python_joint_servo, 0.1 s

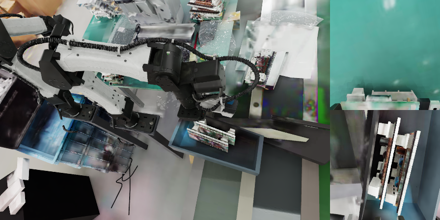R joints -82 88 67 -60 6 8, 25 -452 121, -8 -17 -98, -100 2 8, 15. L joints 16 97 56 -50 0 -56, 267 231 32, 0 0 -100, 95 -32 0, 93. Camera -169 -576 668, 31 39 -87, 26 -91 -32
right.servo_j([-1.426, 1.534, 1.171, -1.052, 0.101, 0.141])
right.gripper.move(0.015)
left.servo_j([0.280, 1.690, 0.986, -0.866, 0.000, -0.971])
left.gripper.move(0.093)

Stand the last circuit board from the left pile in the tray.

right.servo_j([-1.416, 1.507, 1.199, -1.088, 0.083, 0.137])
left.servo_j([0.283, 1.701, 0.979, -0.861, 0.002, -0.968])
left.gripper.move(0.094)
